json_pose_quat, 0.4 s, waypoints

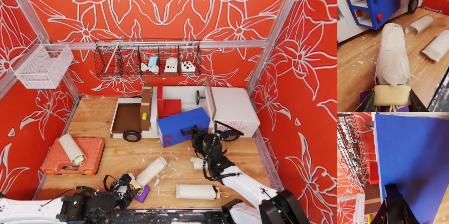R 343 -164 179, 91 32 -27, -25 -9 -96, 21. L 114 97 106, 62 -63 -47, -72 -70 -1, 43. Camera -127 -54 874, 65 1 -76, 0 -100 -1
{"right": {"position": [0.343, -0.164, 0.179], "rotation": [0.491, -0.651, 0.460, -0.351], "gripper": 0.021}, "left": {"position": [0.114, 0.097, 0.106], "rotation": [0.197, 0.788, -0.335, 0.478], "gripper": 0.043}}

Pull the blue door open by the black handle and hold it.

{"right": {"position": [0.312, -0.172, 0.184], "rotation": [0.543, -0.713, 0.348, -0.275], "gripper": 0.000}, "left": {"position": [0.115, 0.097, 0.106], "rotation": [0.196, 0.787, -0.332, 0.482], "gripper": 0.000}}
